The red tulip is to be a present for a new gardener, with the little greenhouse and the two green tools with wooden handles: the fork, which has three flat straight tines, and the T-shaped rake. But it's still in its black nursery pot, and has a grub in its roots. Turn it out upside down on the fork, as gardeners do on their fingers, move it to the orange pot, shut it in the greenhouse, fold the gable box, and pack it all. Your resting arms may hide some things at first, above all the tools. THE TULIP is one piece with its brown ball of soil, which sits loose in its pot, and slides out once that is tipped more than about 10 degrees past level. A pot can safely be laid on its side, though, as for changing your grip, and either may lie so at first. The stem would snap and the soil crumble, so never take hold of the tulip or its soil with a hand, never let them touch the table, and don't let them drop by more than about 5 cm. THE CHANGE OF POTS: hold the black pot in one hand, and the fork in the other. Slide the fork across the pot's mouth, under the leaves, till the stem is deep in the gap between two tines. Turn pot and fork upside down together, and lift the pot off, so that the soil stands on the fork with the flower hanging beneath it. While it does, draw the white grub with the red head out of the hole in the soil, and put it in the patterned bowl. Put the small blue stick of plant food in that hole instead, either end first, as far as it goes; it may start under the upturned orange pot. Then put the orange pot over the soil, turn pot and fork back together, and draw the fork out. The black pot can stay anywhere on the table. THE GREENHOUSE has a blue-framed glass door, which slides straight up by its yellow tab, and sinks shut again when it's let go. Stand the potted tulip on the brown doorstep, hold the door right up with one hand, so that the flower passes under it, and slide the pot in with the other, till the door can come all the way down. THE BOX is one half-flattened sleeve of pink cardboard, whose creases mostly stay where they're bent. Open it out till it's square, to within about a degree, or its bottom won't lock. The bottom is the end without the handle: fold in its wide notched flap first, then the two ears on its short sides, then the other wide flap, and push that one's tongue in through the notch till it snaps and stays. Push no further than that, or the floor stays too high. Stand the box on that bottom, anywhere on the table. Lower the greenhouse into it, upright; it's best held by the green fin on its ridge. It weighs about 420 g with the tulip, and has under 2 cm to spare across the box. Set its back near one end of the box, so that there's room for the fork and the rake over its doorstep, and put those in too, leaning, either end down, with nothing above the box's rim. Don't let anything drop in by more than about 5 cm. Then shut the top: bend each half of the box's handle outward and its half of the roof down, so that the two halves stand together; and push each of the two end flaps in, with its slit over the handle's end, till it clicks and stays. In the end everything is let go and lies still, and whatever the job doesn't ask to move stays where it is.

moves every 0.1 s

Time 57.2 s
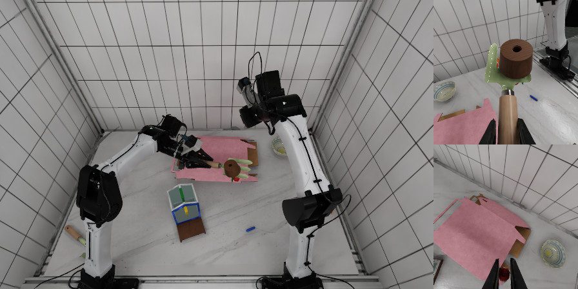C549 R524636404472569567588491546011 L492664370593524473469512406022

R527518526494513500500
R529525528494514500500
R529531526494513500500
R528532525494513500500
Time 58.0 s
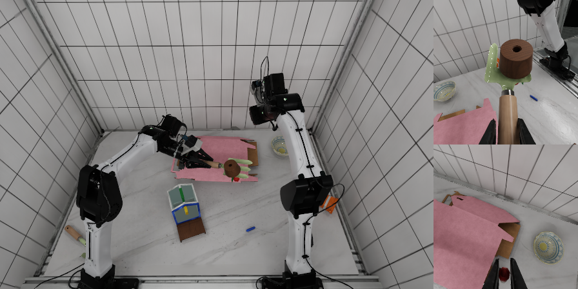C549 R537650418483575564595495531011 L492664370593524473469512406022

R523525522498511500500
R524529522498511500500
R525531521497511500500
R529534522497512500500
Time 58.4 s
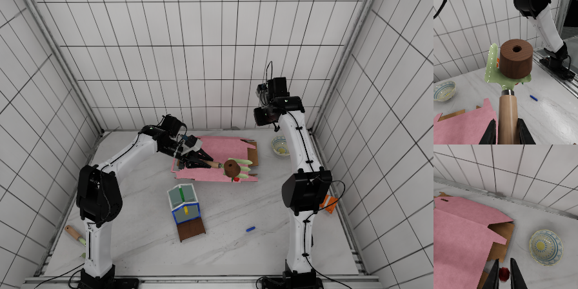C549 R544658423487576563597497524011 L492664370593524473469512406022

R525527519498510500500
R527530517498511500500
R527531516498511500500
R530535518498512500500
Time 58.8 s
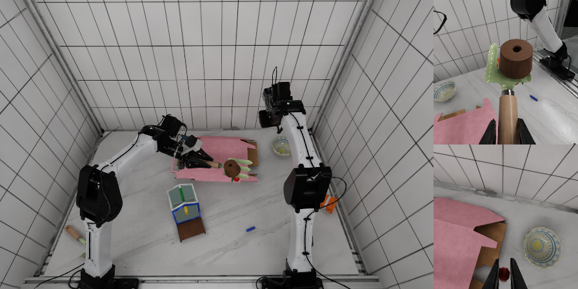C549 R551667427491578562599498516011 L492664370593524473469512406022

R526528515498510500500
R528531514498511500500
R529533513497511500500
R532538513497512500500
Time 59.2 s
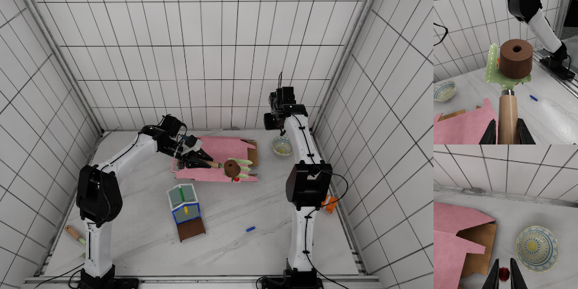C549 R558675431495579562600499509011 L492664370593524473469512406022

R527531511498510500500
R528534509497511500500
R529533509497511500500
R533537509497512500500
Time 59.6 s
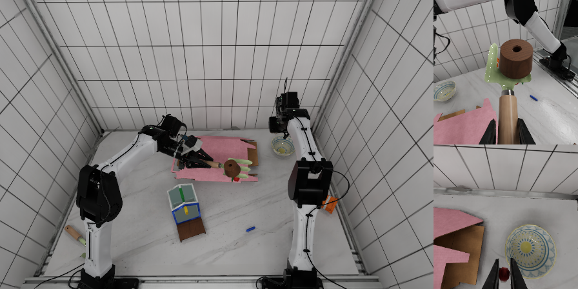C549 R565683433499580560600500502011 L492664370593524473469512406022

R529535506497511499500
R531538504496511499500
R529534504497510499500
R528531504498510499500
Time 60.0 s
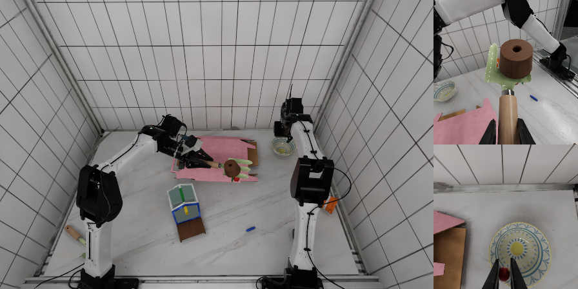C549 R573692434503581558600501495011 L492664370593524473469512406022

R526531502497510499500
R521525501498508499500
R517522501498507499500
R515520501498507500500
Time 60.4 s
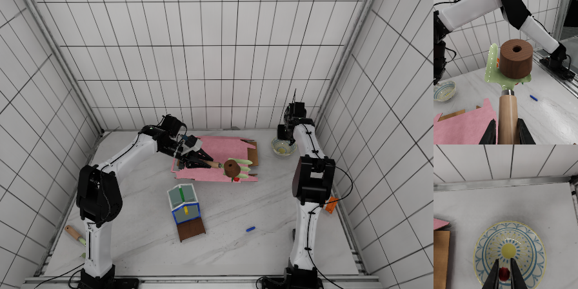C549 R578697435505582557600501490011 L492664370593524473469512406022

R514518501498507500500
R513518500498506499500
R506512500498504499500
R499505500499503499500
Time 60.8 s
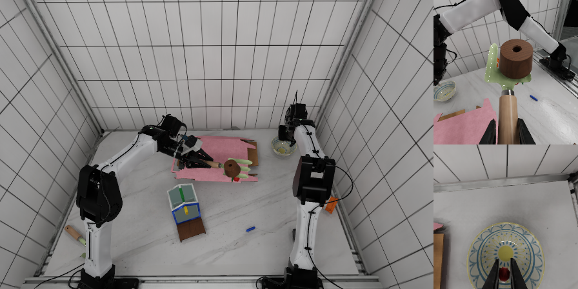C549 R580699435506582557599501488011 L492664370593524473469512406022

R499504500
R502505500499503499500
R503504500499503499500
R503505500499503499500
R503505500499503499500
R502505500499503499500
R503505499499503499500
R503505499499503499500
R502505499499503499500
R502505499498503499500
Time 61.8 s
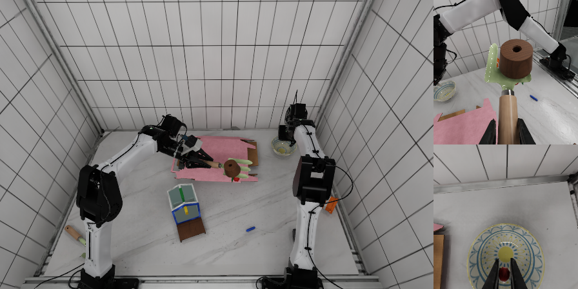C549 R580699435506582558599501488011 L492664370593524473469512406022

R502506498498503499500
R503505499498503499500
R502505498498503499500
R502510499498503499500
R503515500498503499500
R502526501498503499500
R502535501498503499500
R502536501497503499500
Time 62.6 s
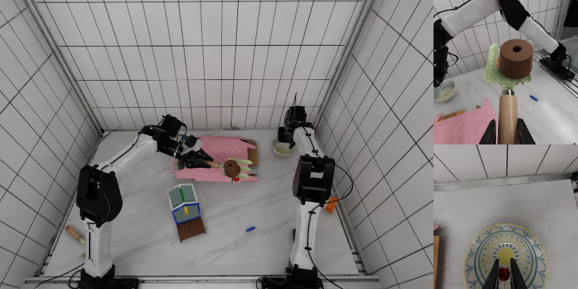C549 R580703436506582557599501488011 L492664370593524473469512406022

R502533502498503499500
R503527503499503499500
R502523503500503499500
R502521503499503499500
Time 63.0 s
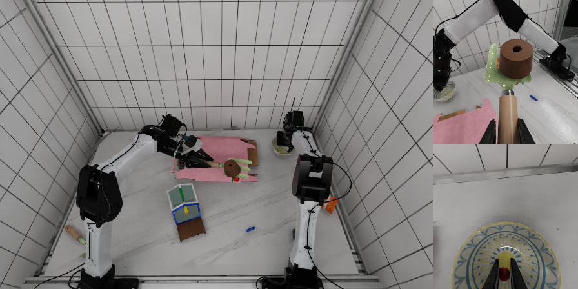C549 R580709436506582557599501488011 L492664370593524473469512406022

R502521502499503499500
R502519500498503499500
R502519499498503499500
R502519499498503499500
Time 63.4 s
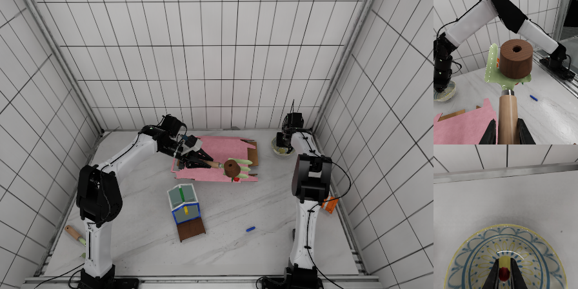C549 R580712437506581558599501488011 L492664370593524473469512406022

R502521499498503499500
R502520499498503499500
R502518498497503500500
R502514498497503499500
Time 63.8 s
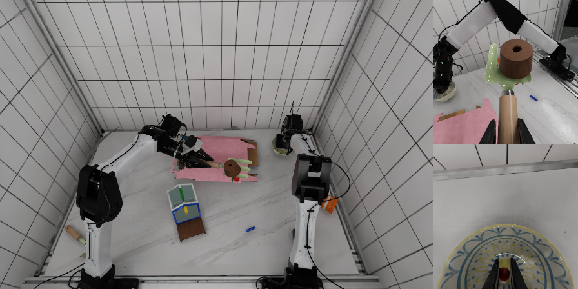C549 R580714437506581558599501488011 L492664370593524473469512406022

R502512498498503499500
R502511498498503499500
R502511498498503499500
R502511498498503499500
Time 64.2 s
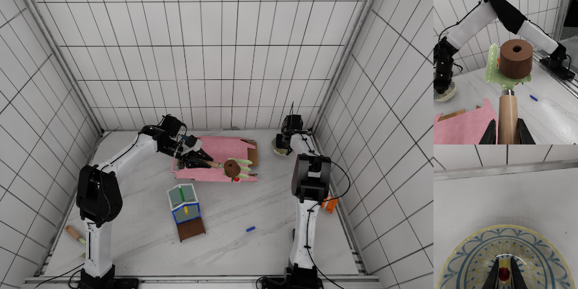C549 R580714437506581558599501488011 L492664370593524473469512406022

R502511498497503500500
R502511497497503500500
R501511497497503499500
R502510497497503499500
R502510497497503499500
R502510497497503500500
R502510497497503500500
R501510497497503499516
R502510497497503499516
R502510497497503499510
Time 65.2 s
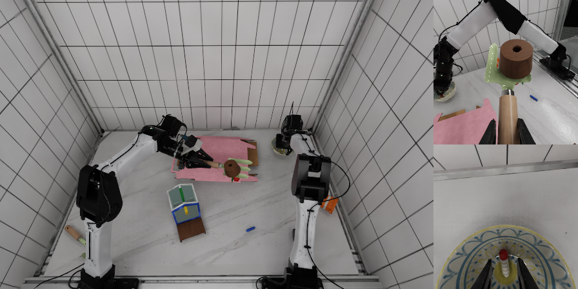C549 R580714437506581558599501488025 L492664370593524473469512406022

R501510497497503500500
R502510497497503499500
R502510497497503499500
R501504497497503499500
R501498497497503500500
R501483496497504500500
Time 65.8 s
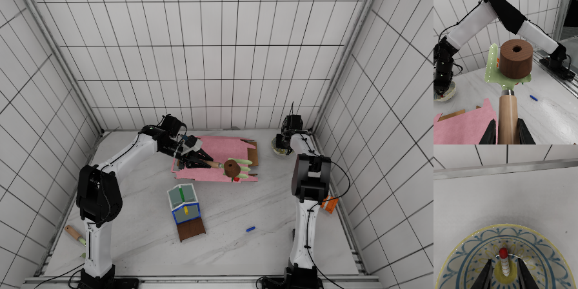C549 R580714437506582557599501488026 L492664370593524473469512406022

R501468495497504500500
R496462485496507502500
R491462473493509503500
R485471459490512505506
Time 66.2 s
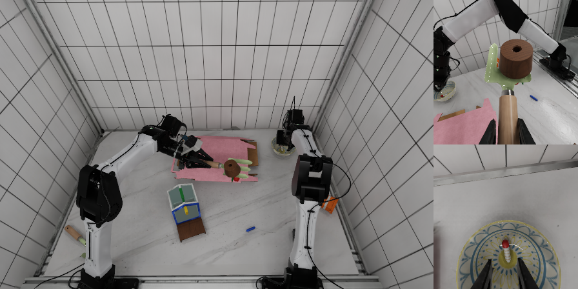C549 R579707434505584555599504484027 L492664370593524473469512406022

R482476452489514506506
R482484449488515507500
R484490449487517507500
R485493449487517507500
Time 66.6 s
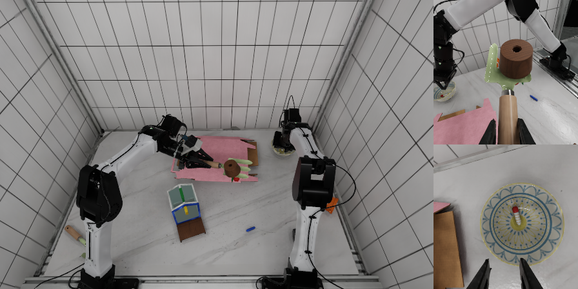C549 R572702422504589546596510474031 L492664370593524473469512406022

R485494448487517506500
R484492447487517506500
R484490448488517506500
R485489448488517506500
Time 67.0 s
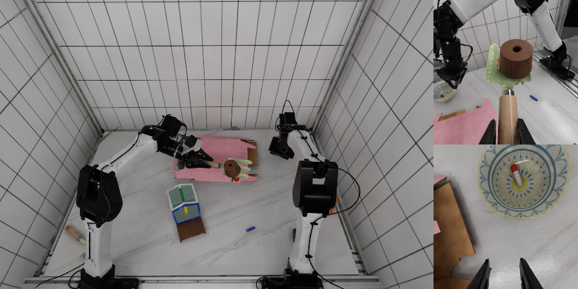C549 R566701408501594535591513460031 L492664370593524473469512406022

R485491447487518506500
R484492446487517507500
R483494445486517507500
R482497445486517507500
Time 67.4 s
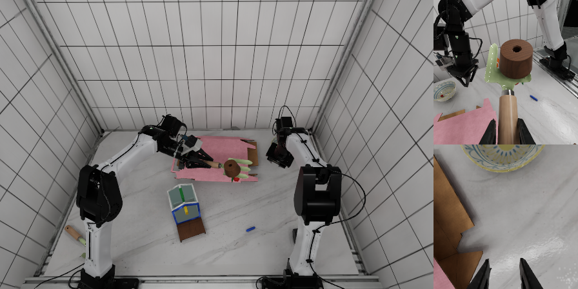C549 R561700395499597525583514447031 L492664370593524473469512406022

R482499446486516507500
R481502445486516508500
R481505445486516508500
R481506446486516507500
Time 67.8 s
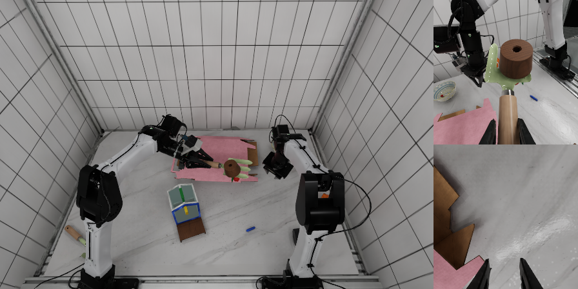C549 R554702381493599515574515435031 L492664370593524473469512406022

R481507447487516507500
R487504461490512505500
R487504461490512505500
R486505460489513505500
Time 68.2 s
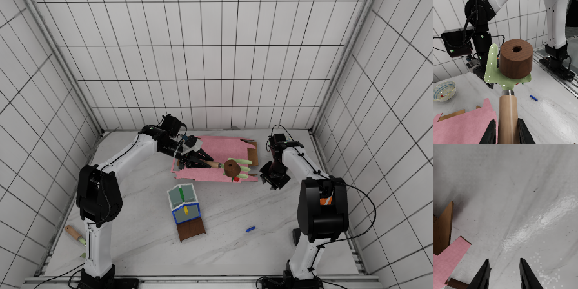C549 R549705370488599507566513426031 L492664370593524473469512406022

R483508452488514506500
R487504462490511504500
R487503463490512505500
R486504462490513505500
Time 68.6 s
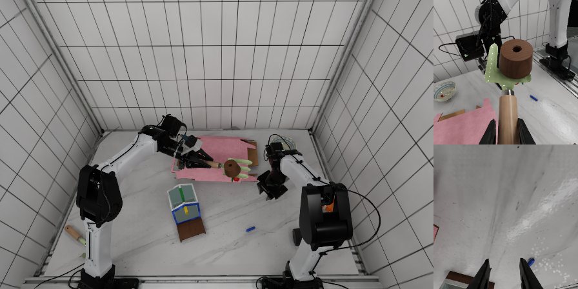C549 R544708360482598501557511419031 L492664370593524473469512406022

R483508452488514506500
R487505462490511504500
R488503468491511504500
R489503472492510504500
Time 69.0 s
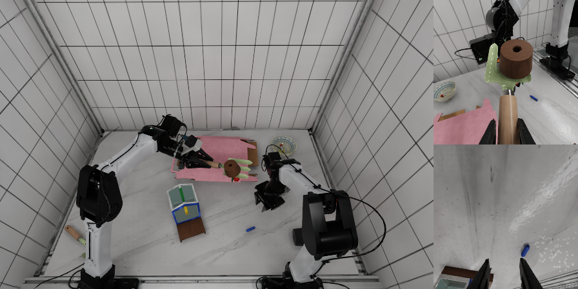C549 R540711350475597495549508413031 L492664370593524473469512406022

R490505468491510503500
R491504470491509503500
R493502475492508502500
R495501479493506501500
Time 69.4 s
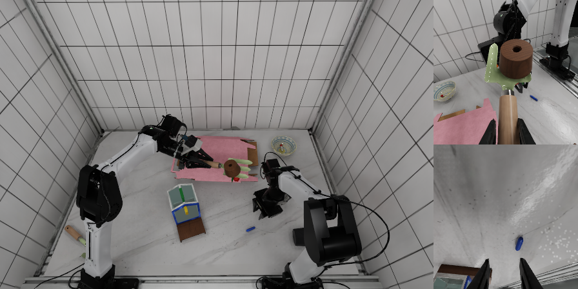C549 R537713344470595492542506410031 L492664370593524473469512406022

R496500481494505500500
R497500481494504500500
R497501481494504500500
R498501481494504500500
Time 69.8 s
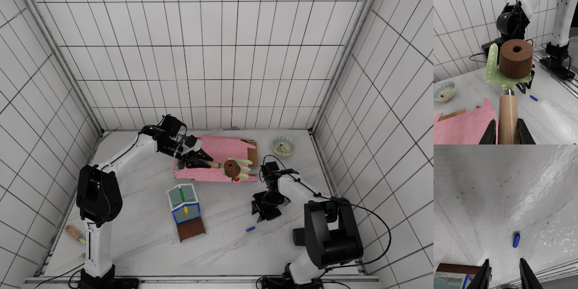C549 R535713341468594491540505408031 L492664370593524473469512406022

R498501481494504500500
R499500483494504499500
R500499485495503499500
R501499488495502499500
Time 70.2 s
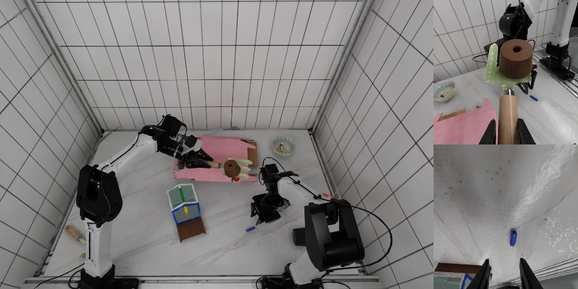C549 R534714340467594491537504407031 L492664370593524473469512406022

R502499488496502498500
R502499488496502498500
R502499488495501498500
R502499488495501498500
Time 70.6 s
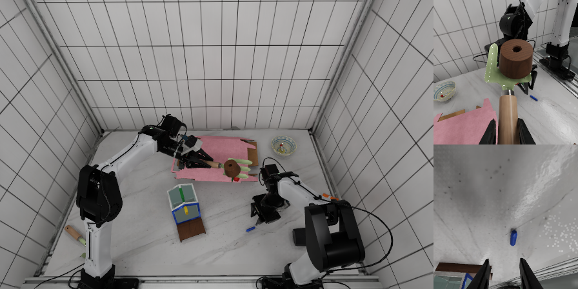C549 R534714340466594491537504407031 L492664370593524473469512406022

R502499488495501498500
R503499489495501498500
R503499489495501498500
R503499489495501498500
R503499489495501498500
R503499489495501497500
R503499489495501497500
R502499490496501498500
R502499492497500498500
